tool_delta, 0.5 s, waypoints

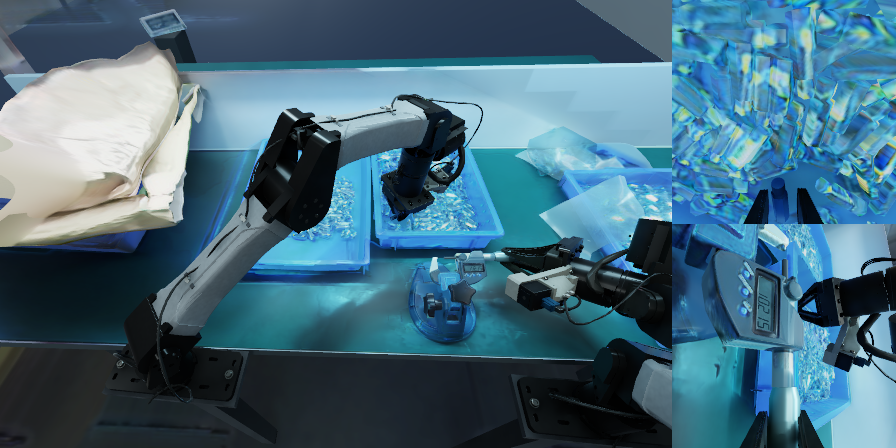R 276 454 305, -65 39 65, -2 -87 50, 18. L 121 525 472, -6 99 9, 45 11 -89, 19. Camera 542, -3 76 65, 100 4 0

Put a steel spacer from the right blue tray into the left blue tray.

R500500500500500500496 L503498483501504500481
